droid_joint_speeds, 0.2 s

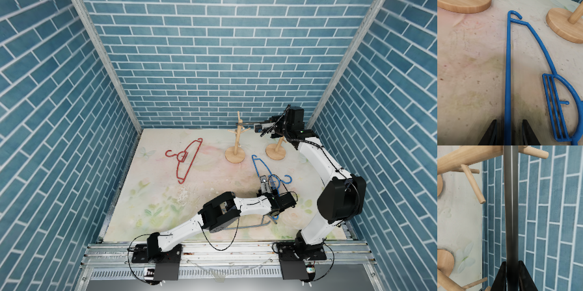R joints 8 98 90 -20 -13 -88, 508 -193 298, 81 34 -47, 49 5 87, 11. L joints -72 151 120 -32 -52 -76, 296 -201 17, 83 -3 -56, 14 -96 26, 26. Camera -124 65 892, 63 -2 -77, -2 -100 2

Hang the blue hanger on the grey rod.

[0.00, 0.00, 0.01, 0.00, 0.00, 0.00, 1.00, 0.00, -0.01, -0.02, 0.02, 0.00, 0.00, 0.76]
